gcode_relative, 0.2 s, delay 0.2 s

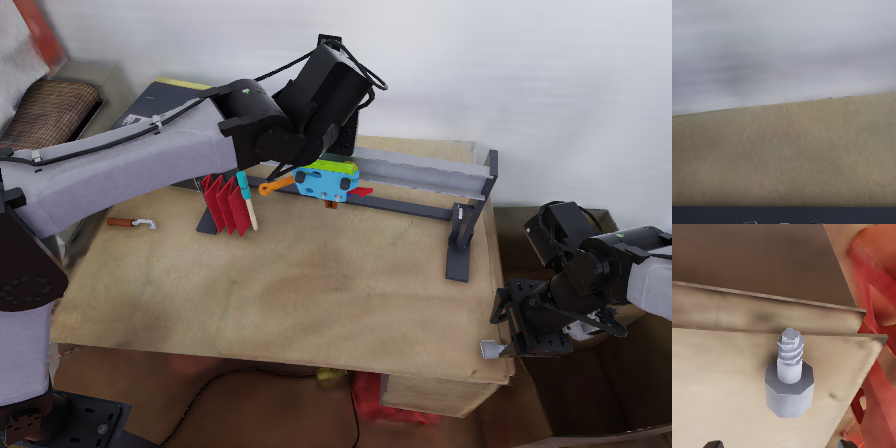R 218 -251 62, -4 25 -97, -98 -22 -2, 50. L 445 53 249, 85 -4 -53, -5 -100 -1, 24. Camera -49 -39 673, 57 10 -81, 17 -99 0

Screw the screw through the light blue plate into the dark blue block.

T1 G91 G1 X3.4 Y4.5 Z-8.9 A0.3 B-0.8 C-0.4 S49.7
T2 G91 G1 X0.0 Y0.0 Z0.0 A0.0 B0.0 C0.0 S10.3
